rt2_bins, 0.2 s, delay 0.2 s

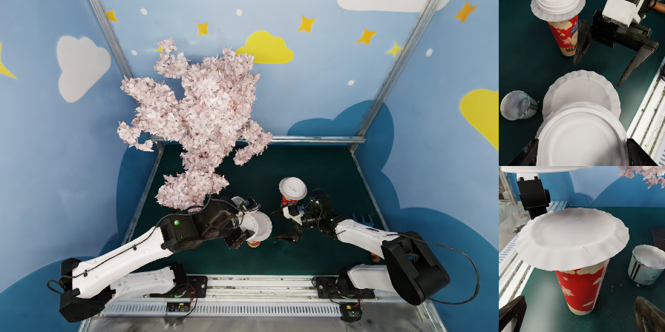R 186 -54 148, -7 97 -25, 100 7 -2, 91. L 144 65 252, 39 -58 -71, -84 -55 -2, 71. Camera -132 56 888, 64 -1 -77, 0 -100 1

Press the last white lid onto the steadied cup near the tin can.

0 128 129 125 129 128 128 0 131 131 126 128 127 128 72
